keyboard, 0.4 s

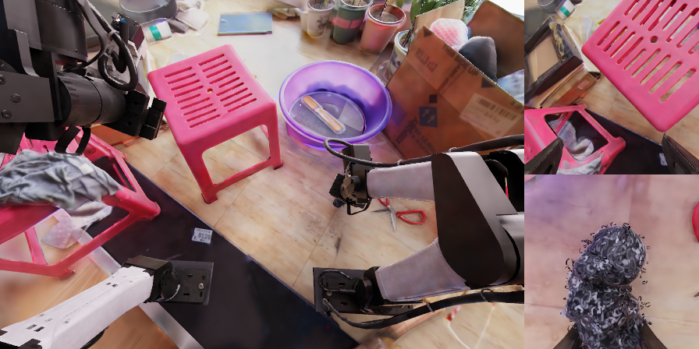R 245 647 244, 15 95 27, 88 0 -48, 34. L -238 281 279, -13 73 67, 90 37 -23, 91. Camera 695, -2 90 44, 100 3 0

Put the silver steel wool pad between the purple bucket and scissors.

R> d24 f13 w14 e4 x34
